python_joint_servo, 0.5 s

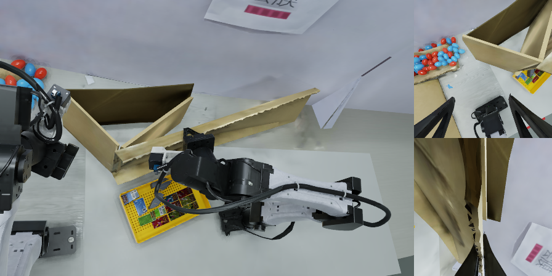R joints 74 82 74 -55 51 -43, 216 -43 258, 82 7 -57, 54 20 81, 4. L joints -5 60 82 -88 11 22, 185 264 287, 38 -22 -90, -49 -87 0, 88. Camera -2 204 917, 27 -39 -88, -12 -92 38
right.servo_j([1.284, 1.436, 1.297, -0.958, 0.891, -0.752])
right.gripper.move(0.004)
left.servo_j([-0.086, 1.041, 1.423, -1.538, 0.190, 0.384])
left.gripper.move(0.088)

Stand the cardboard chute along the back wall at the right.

right.servo_j([1.285, 1.438, 1.303, -0.962, 0.914, -0.743])
right.gripper.move(0.000)
left.gripper.move(0.089)
